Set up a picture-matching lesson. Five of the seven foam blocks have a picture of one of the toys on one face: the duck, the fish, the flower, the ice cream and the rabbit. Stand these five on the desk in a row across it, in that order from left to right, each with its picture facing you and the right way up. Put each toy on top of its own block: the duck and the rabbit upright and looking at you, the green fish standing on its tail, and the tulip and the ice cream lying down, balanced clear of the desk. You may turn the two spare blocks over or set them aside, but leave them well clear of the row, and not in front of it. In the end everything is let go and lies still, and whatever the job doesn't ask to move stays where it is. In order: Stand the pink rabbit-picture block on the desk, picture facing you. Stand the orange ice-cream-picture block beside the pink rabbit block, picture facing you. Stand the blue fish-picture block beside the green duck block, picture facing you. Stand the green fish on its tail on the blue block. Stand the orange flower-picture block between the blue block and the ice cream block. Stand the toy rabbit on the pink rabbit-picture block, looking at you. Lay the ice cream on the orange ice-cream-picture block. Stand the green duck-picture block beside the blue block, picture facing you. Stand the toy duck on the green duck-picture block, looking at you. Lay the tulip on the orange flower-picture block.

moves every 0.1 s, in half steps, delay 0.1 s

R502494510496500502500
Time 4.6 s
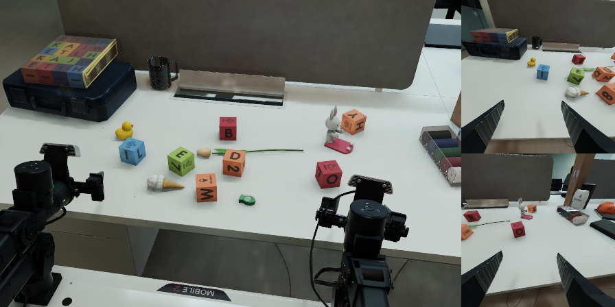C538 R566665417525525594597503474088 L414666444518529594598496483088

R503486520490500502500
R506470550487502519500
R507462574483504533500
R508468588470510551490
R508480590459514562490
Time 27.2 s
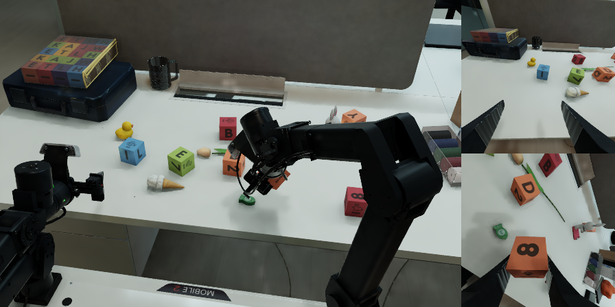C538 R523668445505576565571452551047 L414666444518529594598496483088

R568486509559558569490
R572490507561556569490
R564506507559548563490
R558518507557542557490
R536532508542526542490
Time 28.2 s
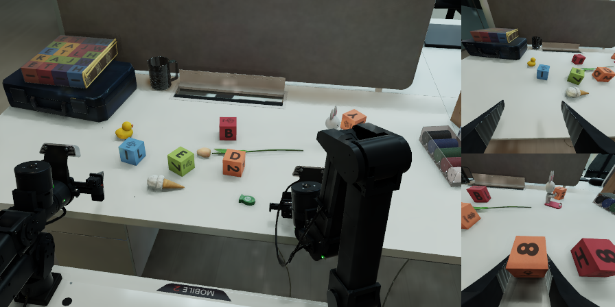C538 R544684444513537592599498486047 L414666444518529594598496483088

R500496502506500502490
R500494502
R500494500
R500494500
R500494500
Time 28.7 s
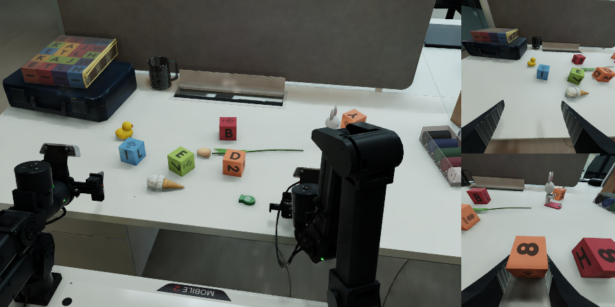C538 R544685444514536592599499486047 L414666444518529594598496483088

R500494500
R500494502
R500496502
hold
hold
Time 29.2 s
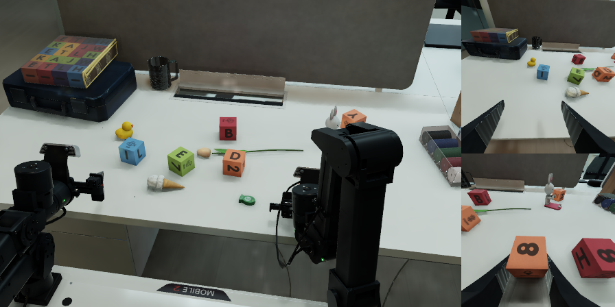C538 R544684444513535593599499486048 L414666444518529594598496483088

hold
hold
hold
R500500500500500500517 L503490514
R500498500500500500517 L505480526498500500500
R500484492500498500525 L517466557482504507500
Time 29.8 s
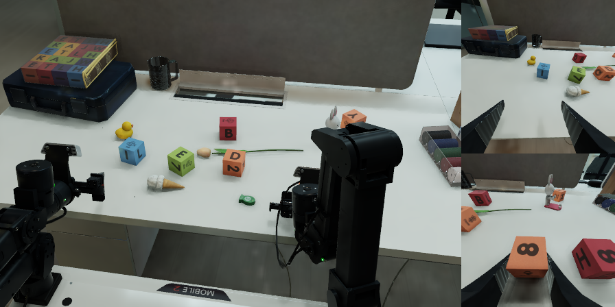C538 R544684444513534593599500486056 L414667445518532593598496483088

R497468484500498500514 L528460583466508512500
R499438474498496500507 L537468604449510518490
R501418470494496498500 L541482608435512525490
R506404466490494496500 L541500600423514530494
R508406464486494495500 L536510588419514530500
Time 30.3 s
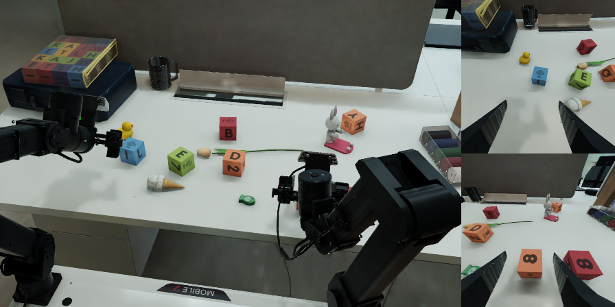C538 R544667441511530595599502488075 L422660468518567572597500476079

R516398459484494495500 L529516573421514530500
R522392459482494495500 L525516561425514527500
R530388455482496495500 L520514545433512525500
R534390450482496495500 L518514535439510523500
R549402438480502497500 L511516520449510518500
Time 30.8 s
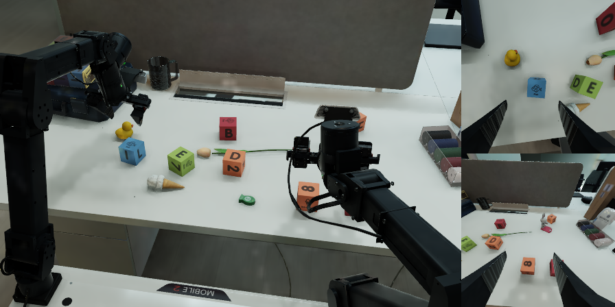C538 R549636433508535593600501491075 L431662491507597524594502465079

R559410429480506499500 L506520510455508516500
R564490421480512501500 L500526492468506511500
R562562419480516503500 L495534478480504509500
R539614438482512503500 L495516484490502504500
R516618457490506502500 L496504494
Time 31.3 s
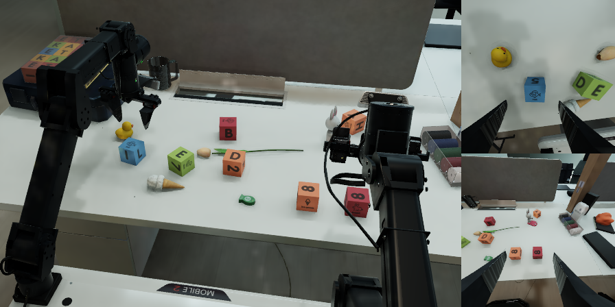C538 R564629416518545588598501479075 L433668495499600500592501461079

R501584474 L498498494
R499544482 L498498492
R498514492 L498498492
R498504496 L496498490
L496498492
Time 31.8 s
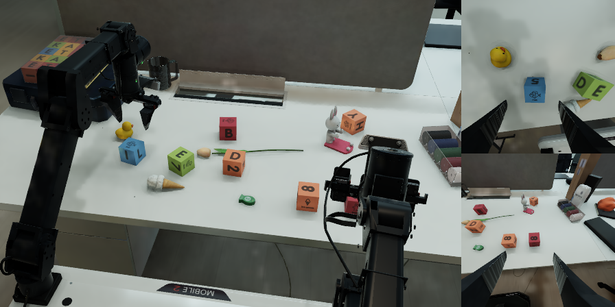C538 R565644411519548586597502477075 L433668495499600500592501461079

L498498496
hold
hold
hold
hold
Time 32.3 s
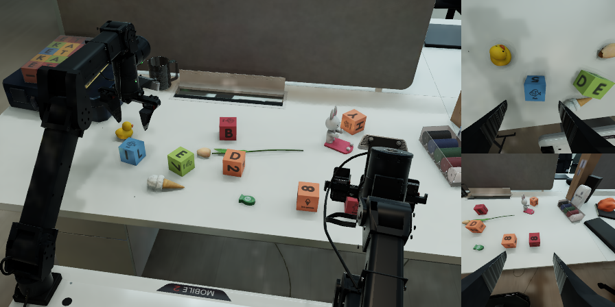C538 R565644411519547586597501478075 L432668494498600499592501461079

L500520496494500502500
L500538494488500505500
L498558490482500505500
L497564488480500505500
L496558490482500505500
L496552490484502505500
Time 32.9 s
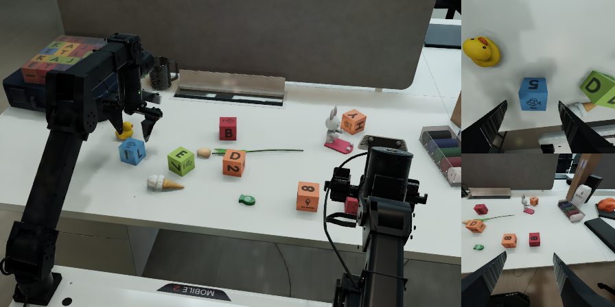C538 R565644411519547586597501478075 L432678493495599488592500460079

L498538492490500502500
L498530494
L498520498
L500512502
L500500504
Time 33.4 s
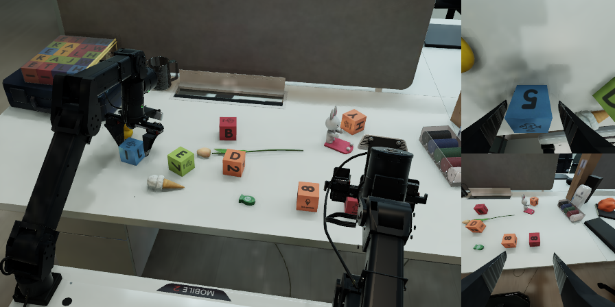C538 R565644411519547586597501478075 L431687491493598481591499460079

L500496504
L500494502502500500460
L500494502502500500460
L500494502502500500463
L500494502502500498482
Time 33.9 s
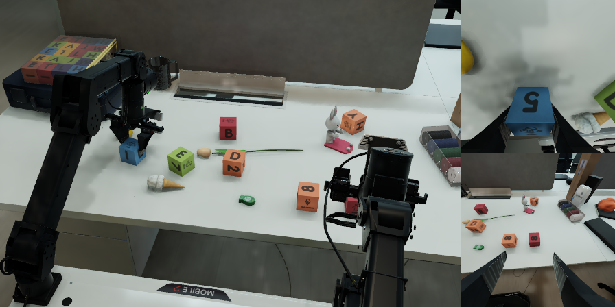C538 R565644411519547586597501478075 L431688491493598482591499460045

L500494502502500498487
L500496502502500500487
L500500500500500500487
L500486498
L500470498502500498490
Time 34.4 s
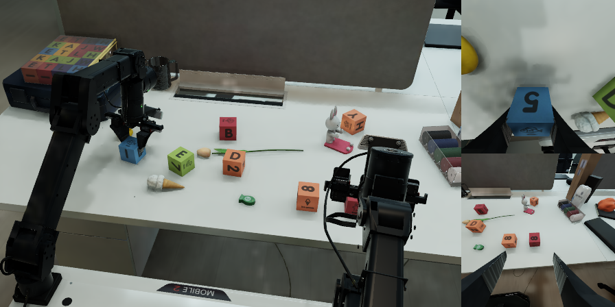C538 R565644411519547586598501478075 L431687491493598483591499460043

L500456498504500498490
L500448498506500498490
L500466498
L500486496
hold
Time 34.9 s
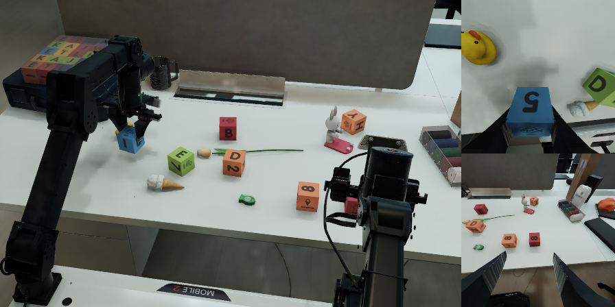C538 R565644411519547586598501478075 L431678492494599487591500460043

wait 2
L502480496502500500490
L502460496508500500490
L527428483526508507490
L551406468541516514490
L580420460563520513490
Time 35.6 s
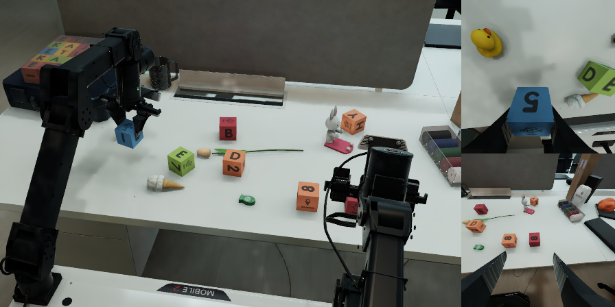C538 R565644411519547586598501478075 L434669488491599495590506456043

L590442460578518508490
L593464466588512498490
L597468472594510488490
L601476469591504474490
L603478469588500462490
